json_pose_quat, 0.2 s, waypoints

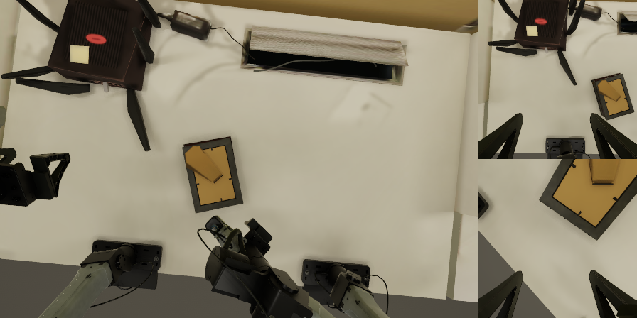R 109 2 116, 9 28 -96, 78 -62 -11, 91. L 276 359 305, 46 0 -89, 1 -100 1, 91. Camera 298 25 707, 2 -2 -100, 10 -99 2
{"right": {"position": [0.109, 0.002, 0.116], "rotation": [0.108, -0.895, -0.422, -0.099], "gripper": 0.091}, "left": {"position": [0.276, 0.359, 0.305], "rotation": [0.002, 0.972, 0.008, 0.235], "gripper": 0.091}}

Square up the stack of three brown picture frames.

{"right": {"position": [0.118, 0.015, 0.071], "rotation": [0.046, -0.958, -0.242, -0.145], "gripper": 0.092}, "left": {"position": [0.275, 0.360, 0.305], "rotation": [0.002, 0.971, 0.010, 0.237], "gripper": 0.092}}
